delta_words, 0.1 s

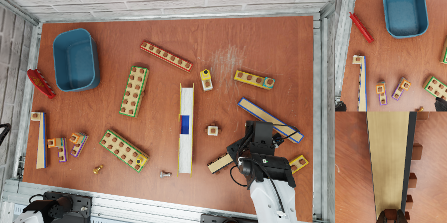R 129 651 -79, -1 100 0, 53 0 -85, 13. L -519 386 1, -4 86 50, 100 0 7, 93. Camera 696, -16 98 10, 99 17 0

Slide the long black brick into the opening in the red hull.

R left 1 up 13 near 1 tipaway 0 close 13 L right 0
